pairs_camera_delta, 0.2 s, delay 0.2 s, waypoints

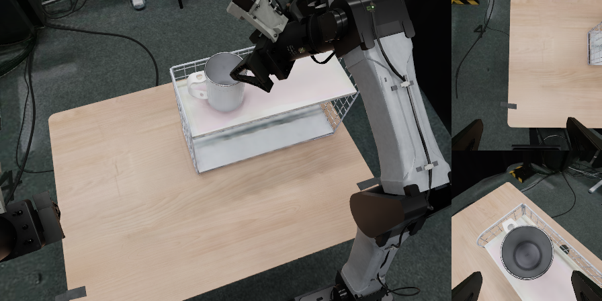R 38 -170 592, -69 2 73, 40 -82 41, 92. L -302 106 492, -16 -2 99, 94 -31 14, 91. Camera 812, 0 -44 -90

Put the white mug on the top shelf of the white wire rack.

R: position x=+22 y=+12 z=-10 rotation rx=+0.3 ry=-1.6 rz=+0.5 grip=+1 | L: position x=-1 y=-1 z=+0 rotation rx=-0.4 ry=-0.2 rz=+0.1 grip=+1
